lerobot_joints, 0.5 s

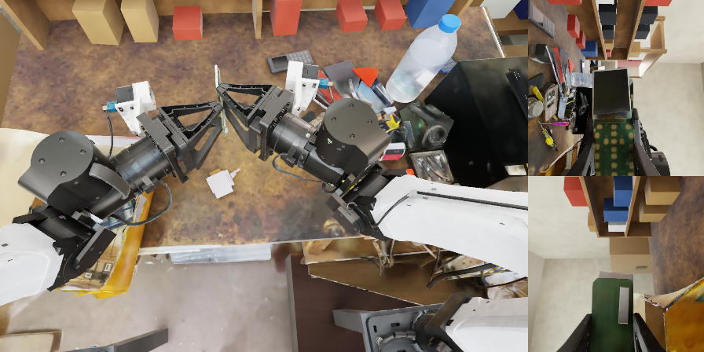R joints 35 94 37 56 -15 90, 355 -11 209, 65 76 -2, -2 -1 -100, 38. L joints -35 91 34 57 21 -91, 326 8 210, 56 -83 -1, 2 0 100, 37. Camera 86 -17 590, 36 -8 -93, -11 -99 4
{"right_j1.pos": 35.0, "right_j2.pos": 94.3, "right_j3.pos": 37.5, "right_j4.pos": 55.6, "right_j5.pos": -14.6, "right_j6.pos": 89.6, "right_grip.pos": 40, "left_j1.pos": -35.1, "left_j2.pos": 91.4, "left_j3.pos": 33.8, "left_j4.pos": 56.8, "left_j5.pos": 20.8, "left_j6.pos": -90.7, "left_grip.pos": 39}

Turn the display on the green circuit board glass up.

{"right_j1.pos": 35.0, "right_j2.pos": 94.3, "right_j3.pos": 37.5, "right_j4.pos": 55.6, "right_j5.pos": -14.6, "right_j6.pos": 89.6, "right_grip.pos": 61, "left_j1.pos": -35.3, "left_j2.pos": 91.3, "left_j3.pos": 34.0, "left_j4.pos": 56.5, "left_j5.pos": 20.6, "left_j6.pos": -90.7, "left_grip.pos": 35}
